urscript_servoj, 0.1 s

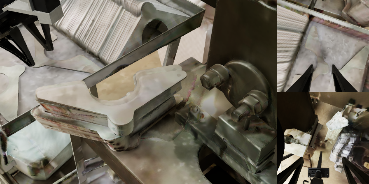R joints -12 78 99 -84 -6 -11, 279 -352 303, 47 1 -88, 1 -100 -1, 93. L joints 22 129 94 -71 30 118, 364 368 20, -3 -56 -83, -100 2 2, 47. Camera -26 -47 460, 62 34 -70, 49 -87 0
servoj([-0.2102, 1.3566, 1.7241, -1.4574, -0.1078, -0.1924]) # right
rq_move(0) # right
servoj([0.3904, 2.2436, 1.6373, -1.2446, 0.5261, 2.0529]) # left
rq_move(127) # left

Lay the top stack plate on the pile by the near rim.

servoj([0.3626, 2.0699, 1.5928, -1.2963, 0.5477, 1.9232]) # left
rq_move(99) # left
